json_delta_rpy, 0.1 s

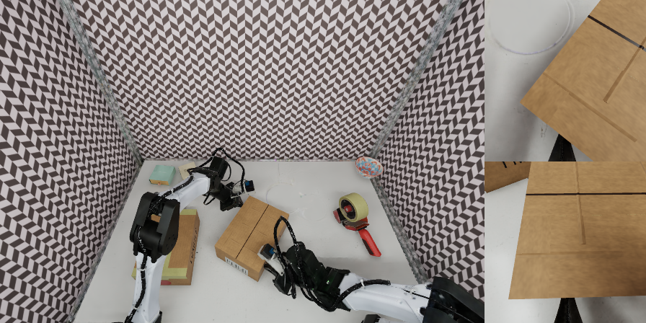R 195 -37 66, 40 65 -65, 86 -51 1, 0. L 431 56 73, 7 -60 -80, -99 -11 -1, 0. Camera -91 28 856, 70 3 -72, 2 -100 -1

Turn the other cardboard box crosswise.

{"right": {"position": {"x": -3.7, "y": 10.3, "z": -2.5}, "rotation": {"roll": -0.1, "pitch": 0.0, "yaw": -1.4}}, "left": {"position": {"x": 1.2, "y": -11.8, "z": 0.1}, "rotation": {"roll": 0.7, "pitch": 0.1, "yaw": 0.1}, "grip": 0.01}}
